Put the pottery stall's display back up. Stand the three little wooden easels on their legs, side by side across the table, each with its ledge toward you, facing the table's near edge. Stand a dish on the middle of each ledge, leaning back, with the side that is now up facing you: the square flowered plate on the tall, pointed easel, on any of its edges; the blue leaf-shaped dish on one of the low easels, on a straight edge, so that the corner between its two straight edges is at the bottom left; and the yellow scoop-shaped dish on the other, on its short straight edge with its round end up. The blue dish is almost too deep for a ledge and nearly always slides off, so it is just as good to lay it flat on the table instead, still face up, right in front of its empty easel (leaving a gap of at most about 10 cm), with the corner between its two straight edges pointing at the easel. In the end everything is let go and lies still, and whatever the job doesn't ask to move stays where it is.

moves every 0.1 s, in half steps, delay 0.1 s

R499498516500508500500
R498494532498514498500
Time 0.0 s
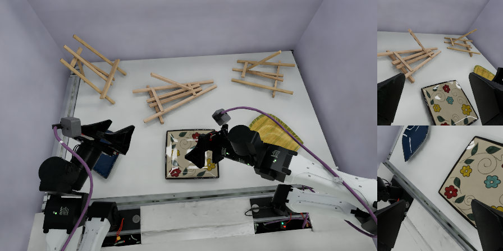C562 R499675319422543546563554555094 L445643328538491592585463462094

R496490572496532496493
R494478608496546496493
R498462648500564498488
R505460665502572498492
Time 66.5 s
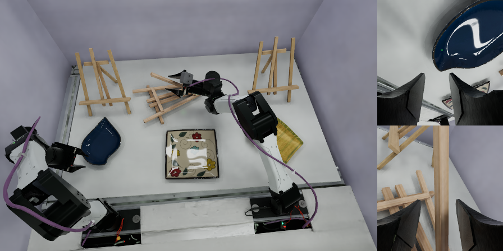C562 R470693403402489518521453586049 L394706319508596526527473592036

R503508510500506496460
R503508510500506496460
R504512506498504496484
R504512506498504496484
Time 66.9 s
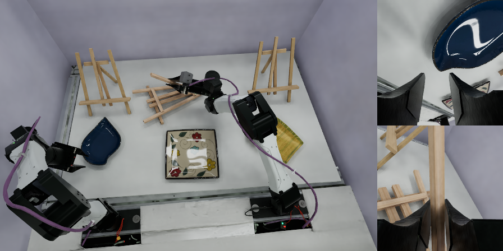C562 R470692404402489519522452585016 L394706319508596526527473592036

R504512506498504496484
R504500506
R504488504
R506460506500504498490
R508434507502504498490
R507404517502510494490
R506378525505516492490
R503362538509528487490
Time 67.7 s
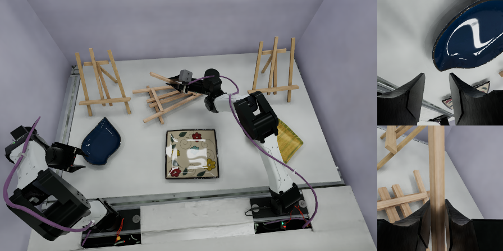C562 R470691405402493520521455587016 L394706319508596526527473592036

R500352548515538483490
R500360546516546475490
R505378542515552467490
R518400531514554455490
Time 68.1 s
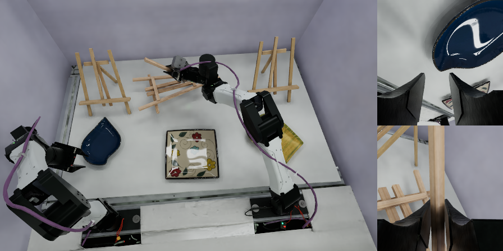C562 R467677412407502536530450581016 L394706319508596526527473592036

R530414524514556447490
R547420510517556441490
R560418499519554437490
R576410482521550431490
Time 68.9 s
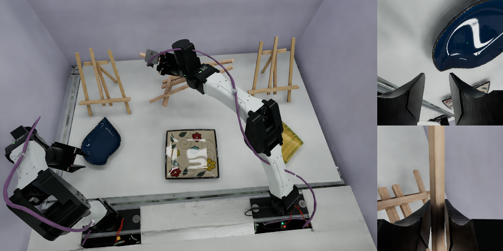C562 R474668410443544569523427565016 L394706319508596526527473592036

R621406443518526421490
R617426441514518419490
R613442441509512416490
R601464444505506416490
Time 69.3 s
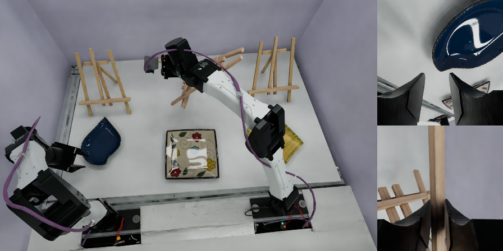C562 R486664402467558574500421561016 L394706319508596526527473592036

R592480447501502416490
R580508452494496417490
R570530455488492417490
R557552462482488416490
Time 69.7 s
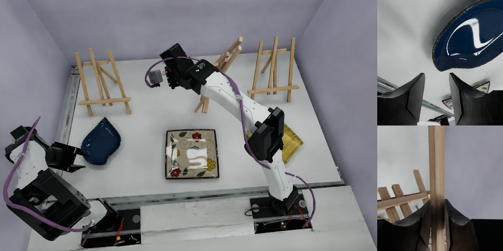C562 R494666395487569571472429564016 L394706319508596526527473592036

R547576468478486416490
R541598467474484416490
R539608465472482416490
R541594467476482424490
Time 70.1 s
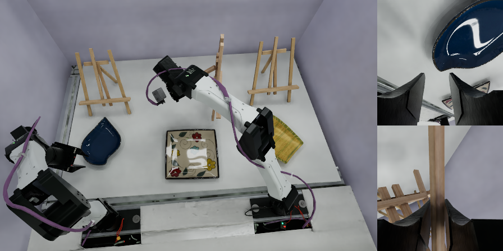C562 R496681390506579562447451569016 L394706319508596526527473592036

R540580471479482432490
R540564479486486447490
R537552485489490457490
R533542491495494467490
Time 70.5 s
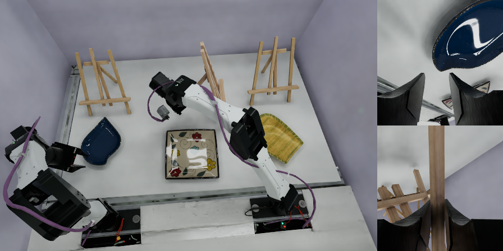C562 R498694387519582554434470568016 L394706319508596526527473592036

R528534496500496474490
R526526498502496478490
R522522498501496482490
R518512497499496486490
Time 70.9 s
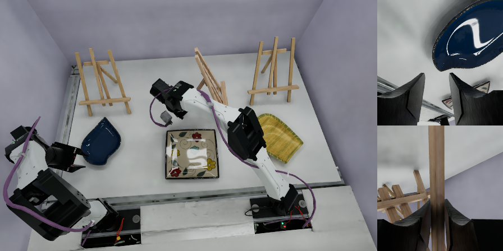C562 R500698387523580555431474567016 L394706319508596526527473592036

R518506497497498490490
R518502495497498490490
R518502495497498490490
R518502495497498490490
R518502495497498490490
R518504495497498490490
R518502495497498490490
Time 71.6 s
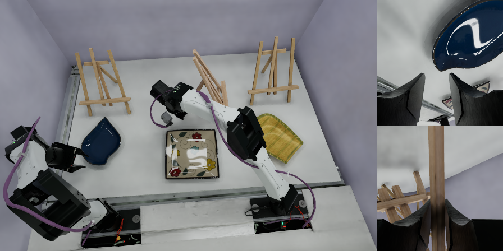C562 R500699387524580556430474567016 L394706319508596526527473592036

R516502495497498492490
R516500495497500492490
R516500495497500492490
R516498495496500494490
R516498495496500494490
R516500495497500492490
R516500495497500492490
R516498495497500492490
R516498495497500492490
R516498495497500492490
R516498495497500492490
R514498495497498492490
R514498497498500494490
R514498497498500494490
R514498497498500494490
R512498497498500494490
R512498497498500494490
R512498497498500494490
R514498497498500494490
R512498497498500494490
R512498495498500494490
R512498495498498494490
R512498495498500494490
R512500495498500494534
R512498495498500494534
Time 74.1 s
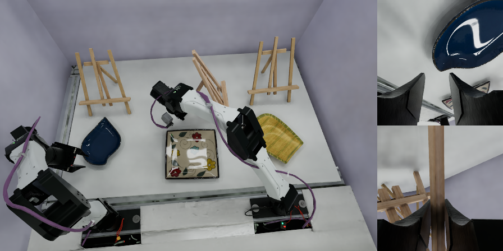C562 R500699387524579556430475567017 L394706319508596526527473592036

R512498497498500494532
R510496499
R508496499
R508496499
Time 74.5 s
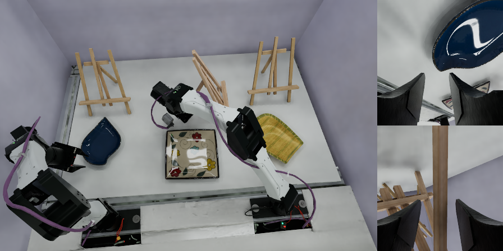C562 R501700386526580555429477567049 L394706319508596526527473592036

R508496499
R504488494
R501478490
R496460478
R487440467
R477420454502500502500
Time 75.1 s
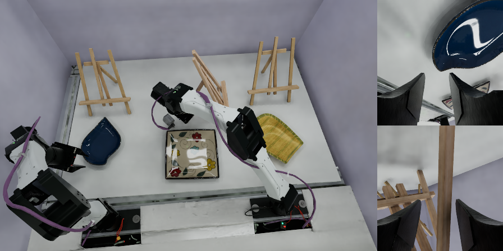C562 R501698384527580554429479567049 L394706319508596526527473592036

R476410444502500504500
R489406431495500512500
R504412422488502519500
R522408403477500536500
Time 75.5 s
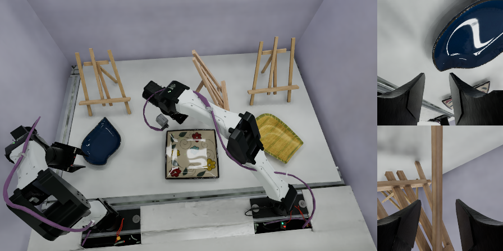C562 R496688377523581553428478566049 L394706319508596526527473592036

R529388390470498554500
R540384375463496567500
R538392369456496573500
R546422377448498572500
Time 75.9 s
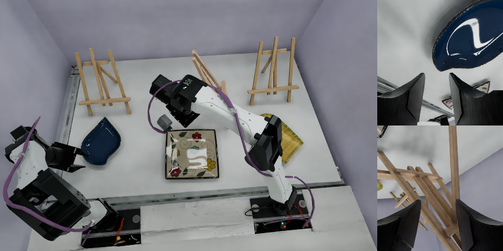C562 R502671361501591542433469568049 L394706319508596526527473592036

R549446391442500570500
R560466430439506567500
R562470457439510567500
R554476502445514568500
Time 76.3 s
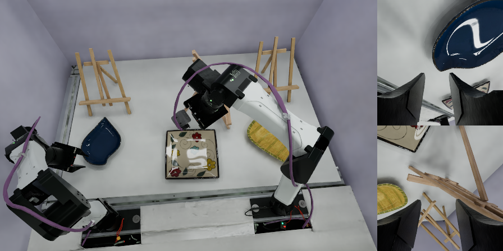C562 R514662351473594521448468579049 L394706319508596526527473592036

R546484532451516568500
R533502567457512567500
R521512592463510569500
R505534617468504570500
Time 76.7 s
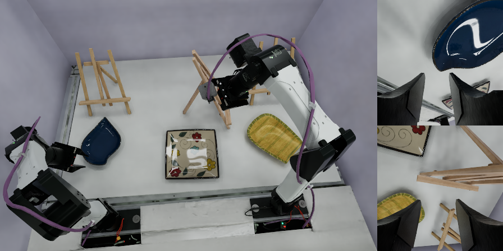C562 R527662362451587509471474592049 L394706319508596526527473592036

R496546630472500572500
R490552632480498575500
R488550633488498577500
R491548622494498578500
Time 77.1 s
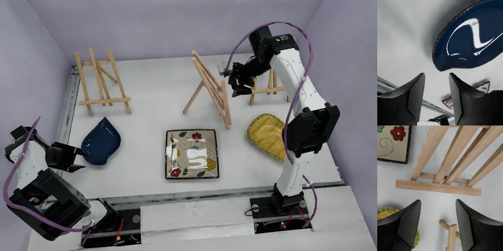C562 R533676382430572500484485598049 L394706319508596526527473592036

R495544614498500576500
R493526588503498566500
R491508567506498557500
R483484539509496541500
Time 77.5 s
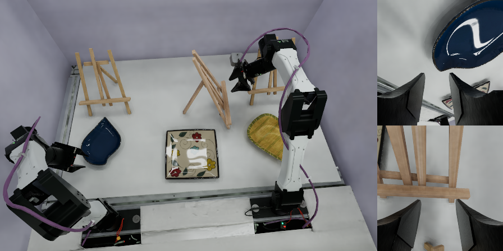C562 R536689397415553500492488599049 L394706319508596526527473592036

R478466520512496531500
R479462508510496525500
R481466507508496521500
R484468503507498519500
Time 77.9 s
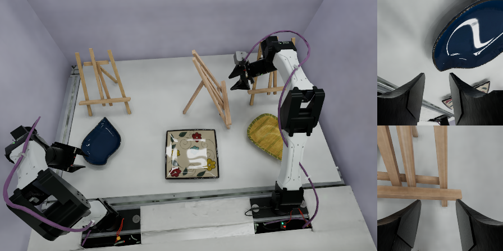C562 R536689399412547500492485599049 L394706319508596526527473592036

R484470503507498517500
R484470503505498516500
R484472499503498516500
R484472497503498516500
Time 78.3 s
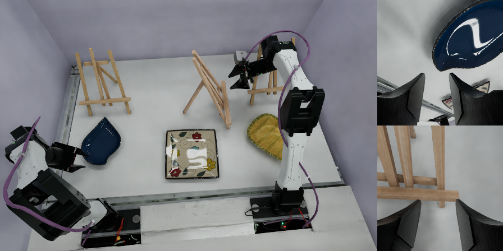C562 R536688400412547501492484598049 L394706319508596526527473592036

R486472497503498516500
R486472497503498516500
R486472497501498516500
R484472495501498516500
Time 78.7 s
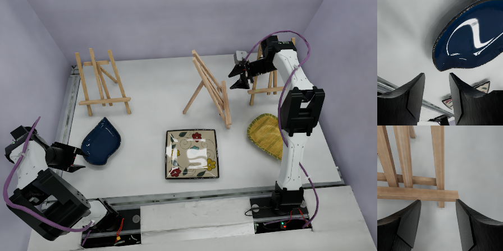C562 R536688400411546501492483598049 L394706319508596526527473592036

R484472495501498516500
R486472497503498516500
R486472497503498516500
R486472495501498514500
R484474495501498514500
R484474495501498514500
R486472497503498514500
R486474495501498514500
R486474495501498514500
R486472495501498514500
R486472497501498514500
R486472497503498514500
R486472497503498514500
R486472497503498514500
R486472497501498514500
R486472495501498514500
R486474497501498514500
R486472497503498514500
R482474499503498514500
R476476498503498514500
R460480499505498514500
R444484498505500514500
R428482498507500515500
R422466502513500513500
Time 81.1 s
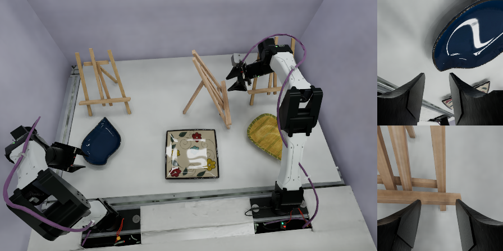C562 R531694399411546500493486599049 L394706319508596526527473592036

R427456510517500513500
R437458513515500513500
R449464512513502511500
R455472509509502509500
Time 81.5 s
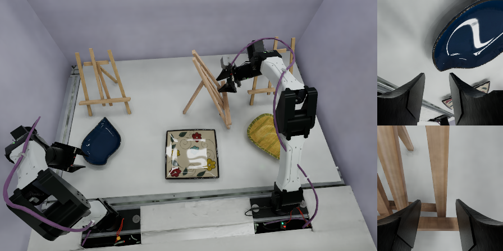C562 R522694400410544501493482598049 L394706319508596526527473592036

R466472503507502509500
R470464504509500509500
R480460502509500509500
R486456501509498509500
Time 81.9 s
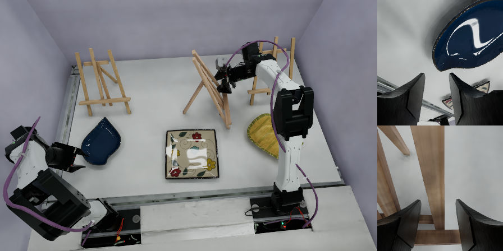C562 R518696401410544503494482598049 L394706319508596526527473592036

R488458497508498507460
R488458495508498507460
R488458495508498507460
R489458493505498508486
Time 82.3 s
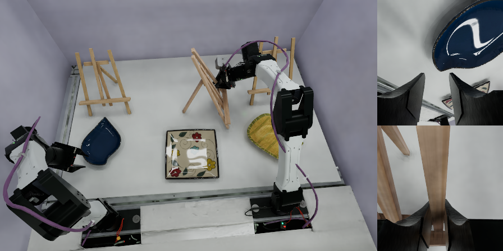C562 R518696402410544503495481598014 L394706319508596526527473592036

R489458493505498508487
R489458493505496508487
R489446493505496508490
R490436493506496506490
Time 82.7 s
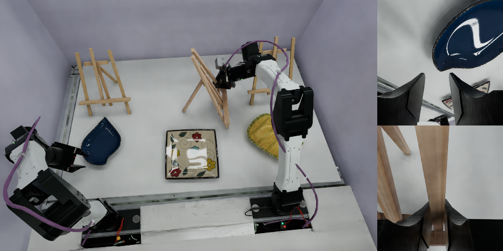C562 R518696402410544503495482598014 L394706319508596526527473592036

R487416493504500502490
R483398493502504498490
R468394496501516490490
R456396493495526482490
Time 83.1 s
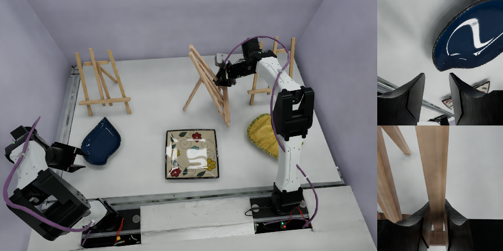C562 R518691403413548506497482598014 L394706319508596526527473592036

R448402496498542476490
R445402506502554474490
R453408514508566479490
R460410529513574485490
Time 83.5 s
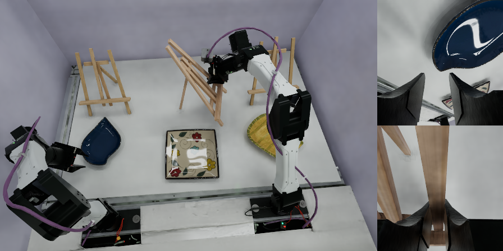C562 R510686401425564518512486598014 L394706319508596526527473592036

R467416540519580493490
R473424542522584500490
R477434540525586508490
R477434542529586514490
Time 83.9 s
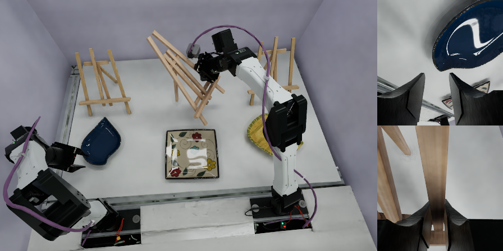C562 R505684403444571543542480588014 L394706319508596526527473592036

R479432542534584523490
R480426545538584527490
R485432539540584531490
R487440533542584533490
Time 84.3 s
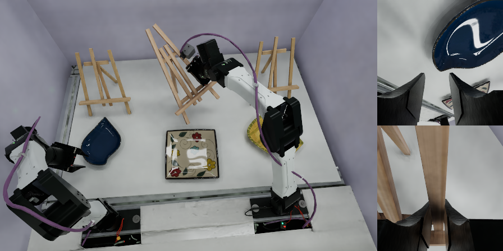C562 R502686405464567565570473566014 L394706319508596526527473592036

R494450524543582535490
R499458514543580535490
R505464508541572535490
R510468507540564533490
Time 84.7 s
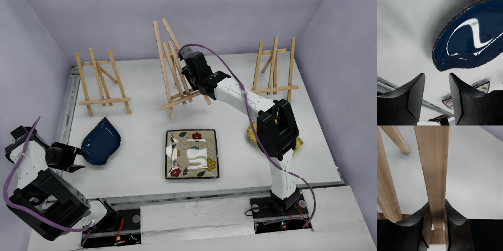C562 R501690404485557581589471536014 L394706319508596526527473592036

R511472509536548529490
R511476511530536524490
R509478515525524520490
R503482514521516518490
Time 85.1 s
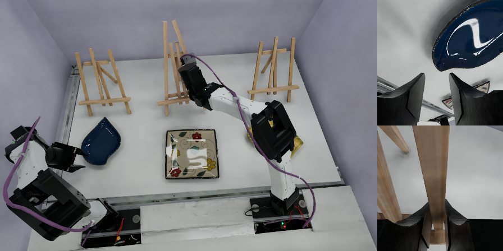C562 R503694404497549587595474517014 L394706319508596526527473592036

R499480512519510516490
R495482512517506513490
R495480510513504511490
R497478510511504509490
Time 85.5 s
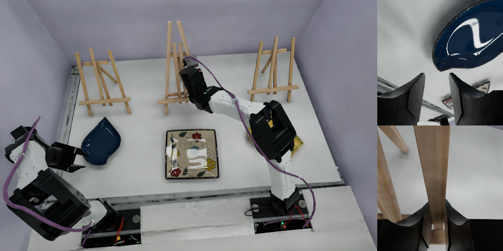C562 R503695404498546589596477514014 L394706319508596526527473592036

R497476508511504507490
R497476508511504507490
R497476508511504507490
R497476508511504507490
R497476508510504507490
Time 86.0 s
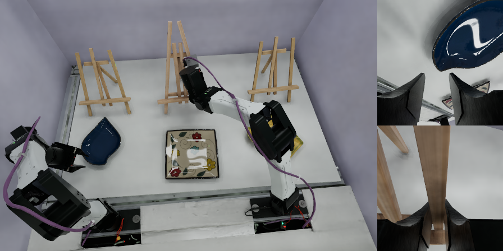C562 R503695404498545589596477514014 L394706319508596526527473592036

R497476508510504507490
R498476506510504507490
R498476506510504507490
R498476506510504507490
R498476506510502507490
R498478506510502507490
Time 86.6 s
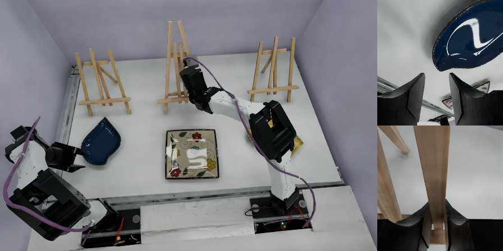C562 R503695405498545589597477513014 L394706319508596526527473592036

R496478506508502505490
R496476506508502505490
R498476506506502504490
R496476506506502504490
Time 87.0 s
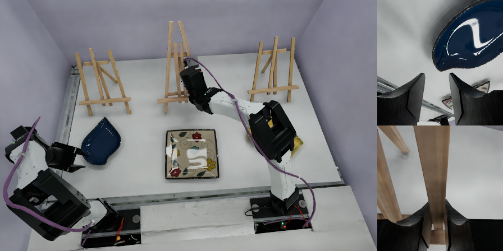C562 R503695405498544590597478513014 L394706319508596526527473592036

R496476506506502504490
R498476506506502504490
R496476506506502504490
R496476504506502504490
R496476506506502504490
R498476506506502504490
R498476506506502504490
R496476506506502504490
R496476506506502504490
R498476506506502504490
R496476506506502504490
R498476506506502504490
R498476506506502504490
R496476506506502504490
R496476506506502504537
R498476506506502504537
R496476506506502504533
R494478504506500504500
R494478504506500504500
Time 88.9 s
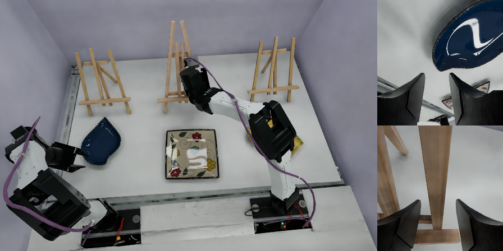C562 R503695405500544590597477511050 L394706319508596526527473592036

R492478503506498506500
R492478503506498506500
R490474493506498506500
R491472483504498504500
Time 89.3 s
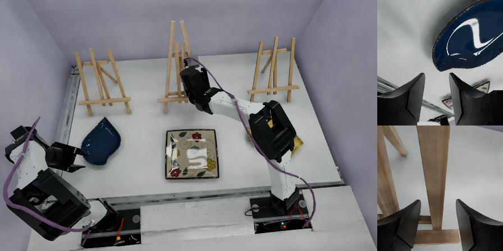C562 R503694405500543590597477511050 L394706319508596526527473592036

R493462461504498504500
R492448443506498506500
R498438424504500506500
R503434414504500504500
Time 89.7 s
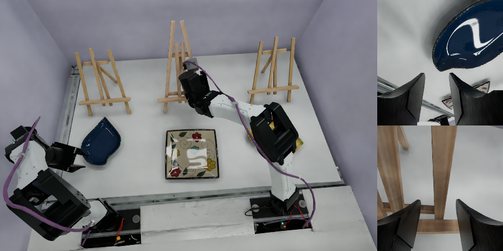C562 R503693398499543590596477513050 L394706319508596526527473592036

R521460407496502496500
R542490401489502485500
R571526393478502470494
R591550387471502458494
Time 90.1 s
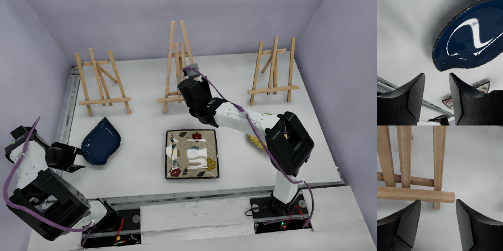C562 R506689384500545589595472514048 L394706319508596526527473592036

R610560380466500449491
R620560377464500445495
R630556376464498443492
R634550376466498441495
